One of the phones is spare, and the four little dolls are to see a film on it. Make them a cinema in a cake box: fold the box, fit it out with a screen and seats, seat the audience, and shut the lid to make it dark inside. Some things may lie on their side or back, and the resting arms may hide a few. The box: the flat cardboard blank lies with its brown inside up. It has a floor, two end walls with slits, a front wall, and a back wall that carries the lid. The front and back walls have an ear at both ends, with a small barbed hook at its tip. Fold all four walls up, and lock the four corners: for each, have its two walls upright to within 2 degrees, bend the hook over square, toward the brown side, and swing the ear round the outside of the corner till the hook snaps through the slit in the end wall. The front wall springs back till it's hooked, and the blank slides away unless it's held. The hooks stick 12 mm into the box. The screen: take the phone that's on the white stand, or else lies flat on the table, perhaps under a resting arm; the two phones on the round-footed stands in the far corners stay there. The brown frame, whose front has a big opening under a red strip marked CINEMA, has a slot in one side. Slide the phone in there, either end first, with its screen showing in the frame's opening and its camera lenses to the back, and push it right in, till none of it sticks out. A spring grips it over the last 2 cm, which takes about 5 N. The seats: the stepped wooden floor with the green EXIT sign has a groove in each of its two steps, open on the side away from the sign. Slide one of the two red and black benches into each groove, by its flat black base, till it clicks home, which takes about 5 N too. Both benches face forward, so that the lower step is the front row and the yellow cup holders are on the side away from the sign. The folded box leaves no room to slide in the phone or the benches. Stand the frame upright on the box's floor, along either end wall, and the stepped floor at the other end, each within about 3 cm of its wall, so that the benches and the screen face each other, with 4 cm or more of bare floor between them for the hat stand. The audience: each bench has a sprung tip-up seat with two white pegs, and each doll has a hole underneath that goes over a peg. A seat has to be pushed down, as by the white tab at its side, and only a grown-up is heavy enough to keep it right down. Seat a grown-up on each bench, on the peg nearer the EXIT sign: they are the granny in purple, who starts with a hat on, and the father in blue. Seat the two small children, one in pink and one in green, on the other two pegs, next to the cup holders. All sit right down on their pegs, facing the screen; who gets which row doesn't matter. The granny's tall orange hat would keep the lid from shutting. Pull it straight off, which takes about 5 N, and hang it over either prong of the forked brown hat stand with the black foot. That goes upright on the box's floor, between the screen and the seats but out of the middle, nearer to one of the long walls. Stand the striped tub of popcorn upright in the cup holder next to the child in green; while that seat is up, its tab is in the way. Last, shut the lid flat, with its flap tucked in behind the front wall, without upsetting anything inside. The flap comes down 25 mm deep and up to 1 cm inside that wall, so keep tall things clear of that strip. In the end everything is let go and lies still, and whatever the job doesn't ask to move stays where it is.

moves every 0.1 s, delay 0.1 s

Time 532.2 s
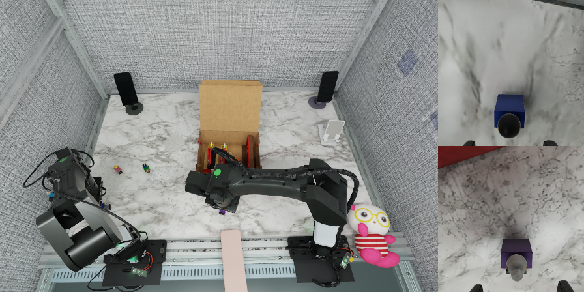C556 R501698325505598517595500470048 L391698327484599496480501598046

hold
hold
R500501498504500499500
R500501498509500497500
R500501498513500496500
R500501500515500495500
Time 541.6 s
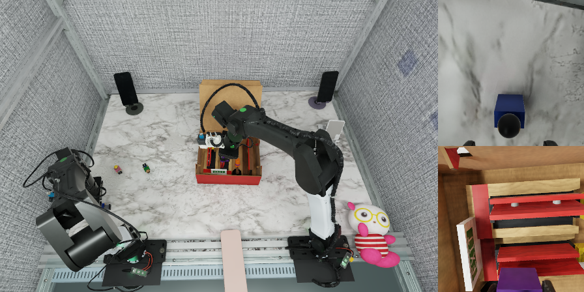C556 R501692370473596504508498600027 L391698327484599496480501598046

R487495500499495508490
R487494499499496507490
R487492499499497507490
R488492499499498507490
R489493499499498507490
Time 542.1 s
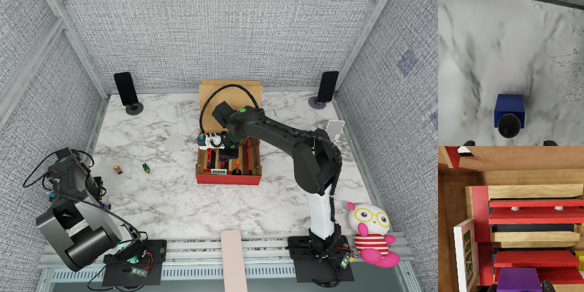C556 R500693370471596502504499600027 L391698327484599496480501598046

R491493500499499505490
R494494501500499504490
R497495501
R498496502
R499497502
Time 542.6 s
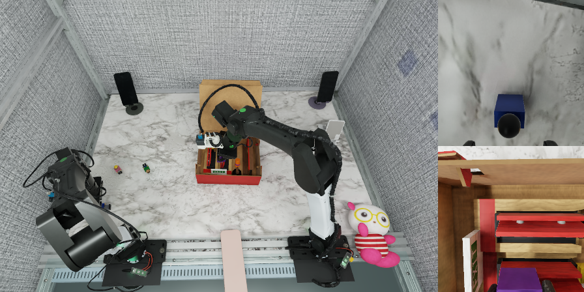C556 R498693370466594501502500600027 L391698327484599496480501598046

R500497502
R500497502
R500497501
R500498501
hold
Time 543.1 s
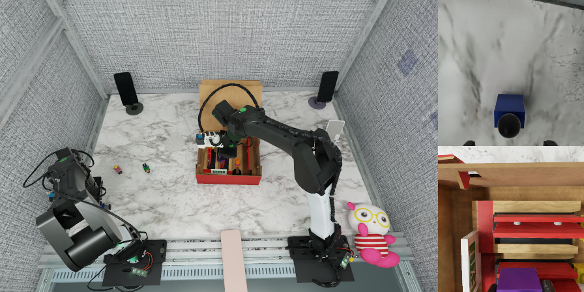C556 R497692370466594501502500600027 L391698327484599496480501598046

hold
R500501499500500499490
R500504498500500498490
R501505498
R502507498500501497490
R504509500
R505510500
R507511500
R509512499
R511513498499501497490
R513512498499501497490
R513510498500501497490
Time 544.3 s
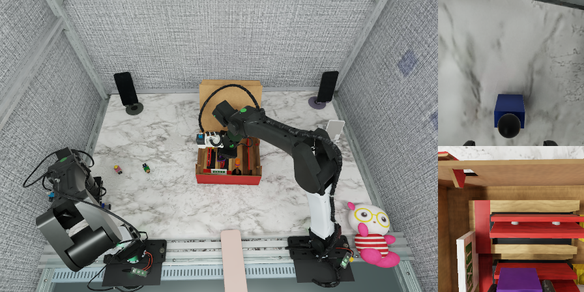C556 R498693371466594501503500600027 L391698327484599496480501598046

R511507497
R510505497
R511505497
R513506497
R513506497
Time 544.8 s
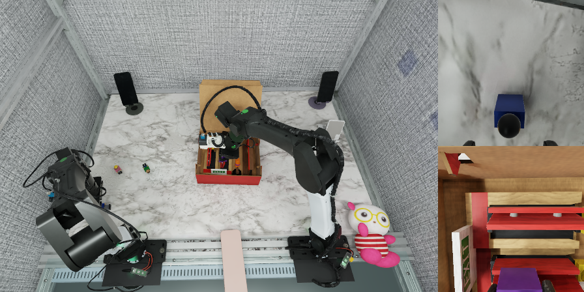C556 R500695371466594501503500600027 L391698327484599496480501598046

R511505497
R508505496
R506503496
R506503496
R506502496
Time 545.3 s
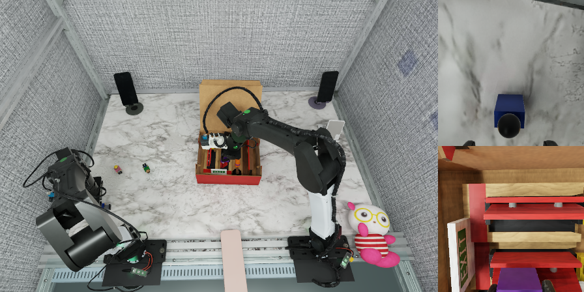C556 R501695371466594501503500600027 L391698327484599496480501598046

R506502496
R505501497
R503498499
R502497500
R501498500
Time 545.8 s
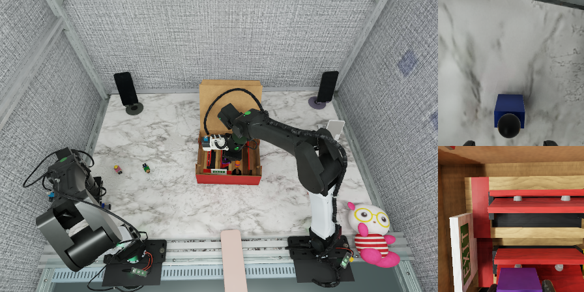C556 R503696370467594501503500600027 L391698327484599496480501598046

hold
hold
R500502499
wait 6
R502504499
R503506500
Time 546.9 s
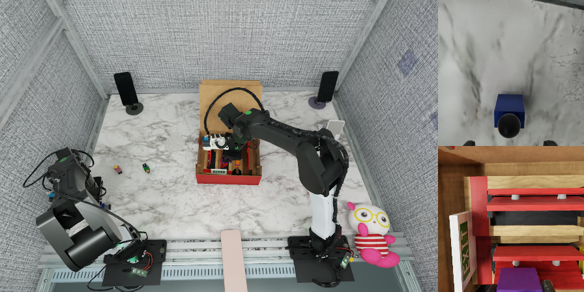C556 R503696370468595502504499600027 L391698327484599496480501598046

R501508499
R497507500
R495505502
R495502503
R496502503
